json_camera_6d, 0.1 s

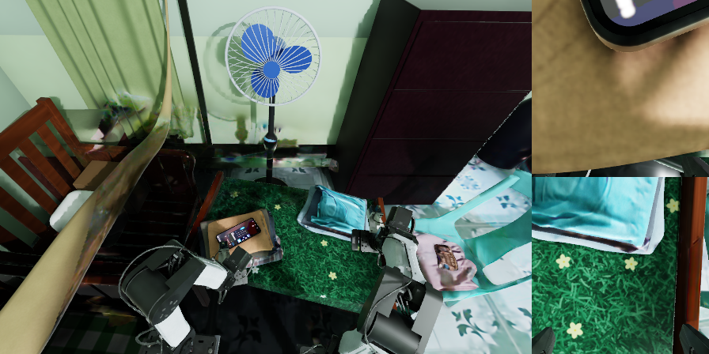R 350 223 852, 2 24 97, 100 9 -4, 95. L -145 361 909, -15 30 94, 98 -8 18, 95. Camera 943, 2 -68 -74
{"right": {"position": [0.350, 0.223, 0.852], "rotation": [0.094, -0.967, 0.235, 0.995, 0.086, -0.042], "gripper": 0.095}, "left": {"position": [-0.145, 0.361, 0.909], "rotation": [-0.129, -0.950, 0.284, 0.981, -0.080, 0.178], "gripper": 0.095}}

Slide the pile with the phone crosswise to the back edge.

{"right": {"position": [0.350, 0.224, 0.852], "rotation": [0.098, -0.966, 0.239, 0.995, 0.090, -0.048], "gripper": 0.095}, "left": {"position": [-0.131, 0.330, 0.928], "rotation": [-0.130, -0.964, 0.230, 0.986, -0.100, 0.137], "gripper": 0.095}}
